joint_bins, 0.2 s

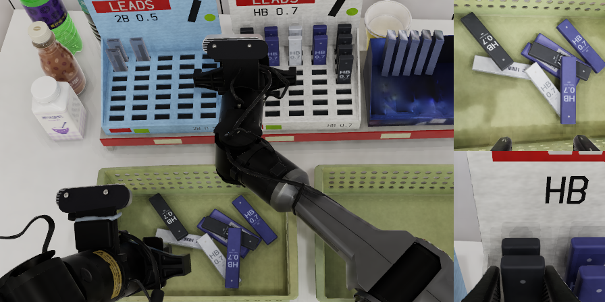R joints 49 147 -134 -75 47 85, 536 97 140, 95 5 -31, 5 -100 0, 19. L joints -54 56 -52 18 66 -60, 192 176 199, 45 -16 -88, 5 -98 20, 30. Camera -3 -3 879, 44 14 -89, 10 -99 -10

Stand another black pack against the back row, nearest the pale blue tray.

128 128 131 125 127 132 20 128 128 128 128 128 128 76
